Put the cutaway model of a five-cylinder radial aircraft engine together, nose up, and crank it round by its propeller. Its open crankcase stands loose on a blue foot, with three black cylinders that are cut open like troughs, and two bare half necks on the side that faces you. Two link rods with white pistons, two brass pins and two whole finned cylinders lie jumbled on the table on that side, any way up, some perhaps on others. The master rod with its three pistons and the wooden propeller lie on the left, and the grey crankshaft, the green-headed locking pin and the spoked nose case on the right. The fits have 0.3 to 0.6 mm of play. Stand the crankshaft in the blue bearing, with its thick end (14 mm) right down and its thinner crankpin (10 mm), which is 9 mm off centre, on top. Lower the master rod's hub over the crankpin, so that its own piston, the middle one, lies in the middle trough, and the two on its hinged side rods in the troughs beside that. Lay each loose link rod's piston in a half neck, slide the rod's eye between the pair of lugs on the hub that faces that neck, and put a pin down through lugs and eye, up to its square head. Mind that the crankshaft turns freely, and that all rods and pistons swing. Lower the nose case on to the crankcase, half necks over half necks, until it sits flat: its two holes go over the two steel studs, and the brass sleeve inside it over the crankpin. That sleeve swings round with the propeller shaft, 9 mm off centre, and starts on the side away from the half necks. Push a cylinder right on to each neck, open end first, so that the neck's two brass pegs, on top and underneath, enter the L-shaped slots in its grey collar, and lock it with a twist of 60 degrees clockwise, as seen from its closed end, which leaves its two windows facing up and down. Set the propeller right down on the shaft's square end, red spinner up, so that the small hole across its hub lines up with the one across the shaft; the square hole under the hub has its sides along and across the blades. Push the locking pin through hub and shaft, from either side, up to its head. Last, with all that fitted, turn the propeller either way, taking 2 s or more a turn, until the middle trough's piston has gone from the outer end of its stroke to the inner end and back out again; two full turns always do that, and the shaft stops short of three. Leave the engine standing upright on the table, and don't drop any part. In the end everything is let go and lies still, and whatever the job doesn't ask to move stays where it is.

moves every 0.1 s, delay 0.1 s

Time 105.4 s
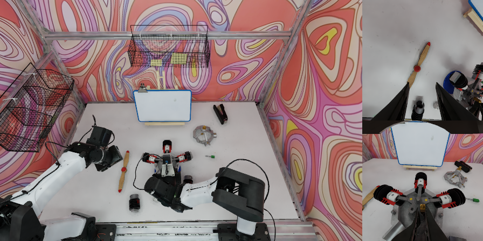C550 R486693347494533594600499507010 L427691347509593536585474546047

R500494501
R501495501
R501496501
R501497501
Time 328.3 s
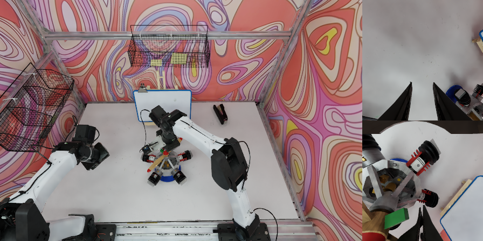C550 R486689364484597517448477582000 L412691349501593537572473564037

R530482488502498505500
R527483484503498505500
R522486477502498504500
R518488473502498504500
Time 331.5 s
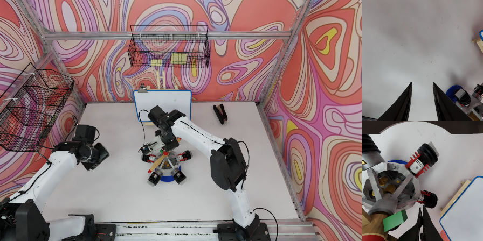C550 R485689364484597517448477583000 L412691349501593537572473564037

R530482490502497504500
R528482486503498505500
R524486479502498504500
R521488474502498504500
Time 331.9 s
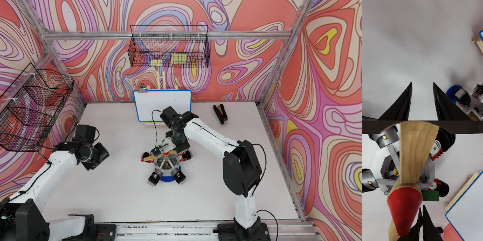C550 R496687360483597517448476582000 L412691349501593537572473564037

R514489470501498504500
R510491467501499504500
R501491466501499504500
R494491464501500504500
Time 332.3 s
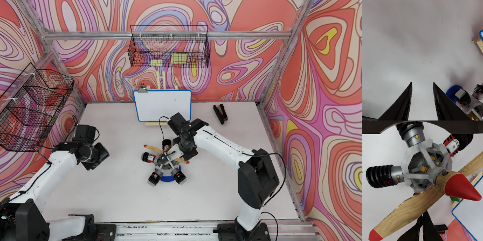C550 R501687350482597517446476581000 L412691349501593537572473564037

R486491466501501503500
R483492469501502503500
R488493481501503502500
R488493486501504502500
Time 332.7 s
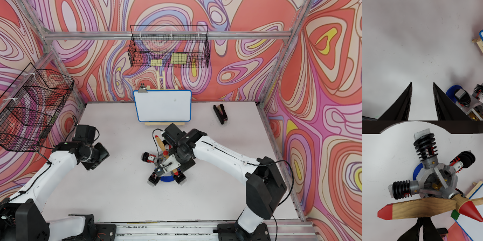C550 R495686339481597516444475579000 L412691349501593537572473564037

R487492490501505502500
R485492489501504502500
R487492492501503503500
R488492498501503502500
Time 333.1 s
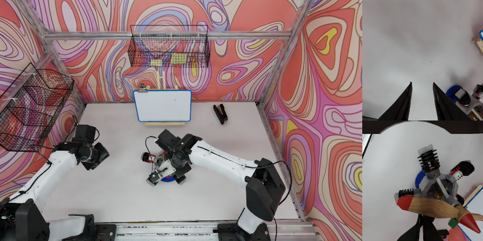C550 R492686334481597517445475580000 L412691349501593537572473564037

R488492501502503502500
R486492501502503502500
R486493501501502502500
R487493502501502502500
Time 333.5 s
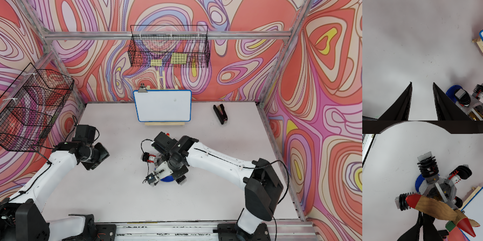C550 R489686333481597517446475580000 L412691349501593537572473564037

R487493502501502502500
R487493501501502502500
R490493501
R493493502
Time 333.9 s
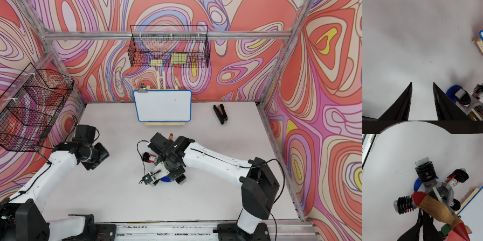C550 R486686333480596517446474580000 L412691349501593537572473564037

R496493503
R496493503
R496493504
R496493504
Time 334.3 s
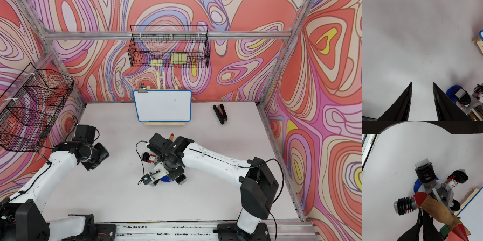C550 R486686333480596517446474580000 L412691349501593537572473564037

R497494503
R499497501
hold
hold
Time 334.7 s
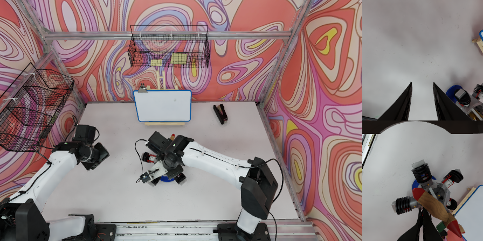C550 R485684334479596518448473581000 L412691349501593537572473564037

hold
R504494500
R508488501
R515480496
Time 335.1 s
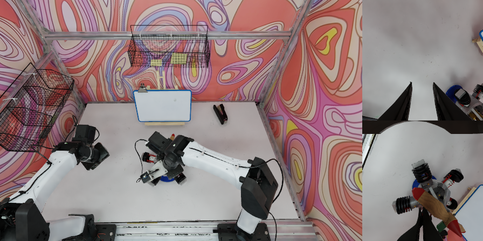C550 R485684334480596518448473581000 L412691349501593537572473564037

R522474490
R531467483
R536462478
R529473482
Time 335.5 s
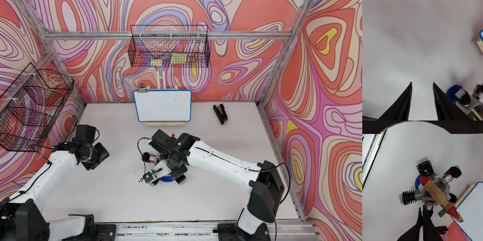C550 R492674329478596519448472581000 L412691349501593537572473564037

R520488488
R511500494498499497500
R507503497
R505503498
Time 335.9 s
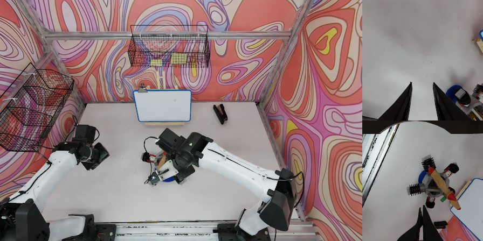C550 R495671327479596519448473581000 L412691349501593537572473564037

R504502499
R503502500
R502502500
R502502500
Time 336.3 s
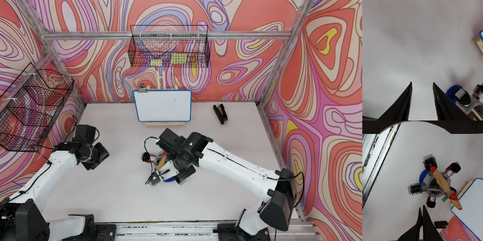C550 R496671328479596519447473581000 L412691349501593537572473564037

R501502499
R501501499
R501501498
hold
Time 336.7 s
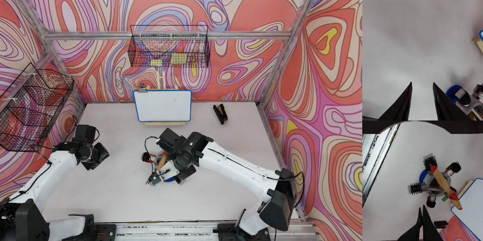C550 R496672328480596518447474581000 L412691349501593537572473564037

hold
hold
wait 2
R507497499500501501540
R513495498500501501540
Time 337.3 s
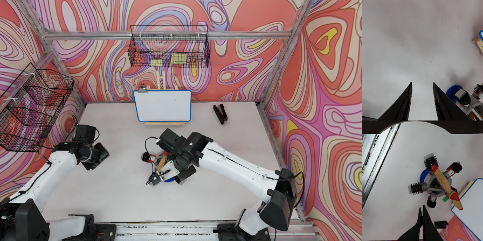C550 R497672327480596518447474581026 L412691349501593537572473564037

R519493497500501501526
R518490497
R516491496
R513494496
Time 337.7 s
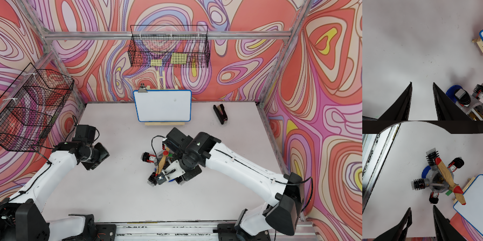C550 R502670327480596519449473582039 L412691349501593537572473564037

R508497497
R507497497
R507496498
R509496498
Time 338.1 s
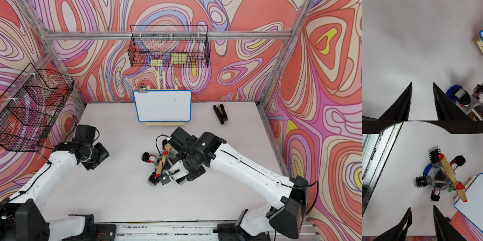C550 R505670326480596518448474582039 L412691349501593537572473564037

R509495498
R508495498
R505497498
R502498498
